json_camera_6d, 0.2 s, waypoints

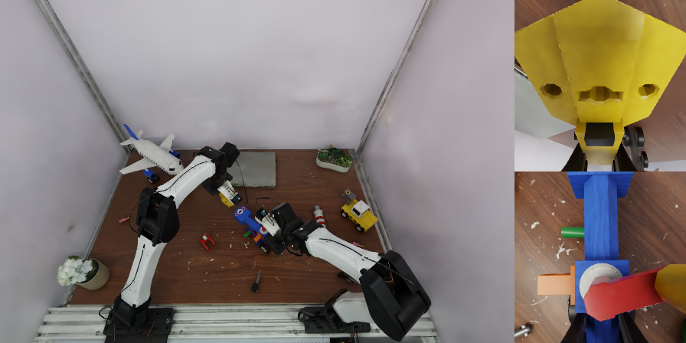R 49 239 873, -38 29 88, 67 -57 47, 28. L -162 69 981, -17 42 89, -66 63 -42, 23. Camera 896, 1 -63 -78
{"right": {"position": [0.049, 0.239, 0.873], "rotation": [-0.641, -0.767, -0.025, 0.668, -0.574, 0.474], "gripper": 0.028}, "left": {"position": [-0.162, 0.069, 0.981], "rotation": [0.735, 0.656, -0.169, -0.657, 0.629, -0.416], "gripper": 0.023}}

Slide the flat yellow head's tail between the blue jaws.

{"right": {"position": [0.049, 0.239, 0.873], "rotation": [-0.641, -0.767, -0.025, 0.667, -0.574, 0.476], "gripper": 0.014}, "left": {"position": [-0.159, 0.090, 0.989], "rotation": [0.717, 0.671, -0.190, -0.666, 0.578, -0.471], "gripper": 0.010}}
